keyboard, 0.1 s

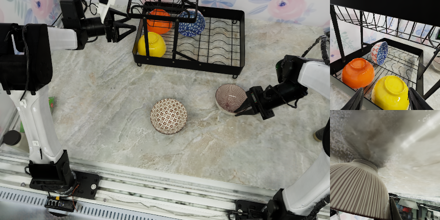R 237 661 300, -64 76 -5, 34 22 -91, 7. L -125 573 600, 95 13 30, 32 -16 -94, 63. Camera 718, 0 91 42, 100 0 0

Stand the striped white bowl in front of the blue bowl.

R> a2 r12 w9 i3 q2 l2 x7
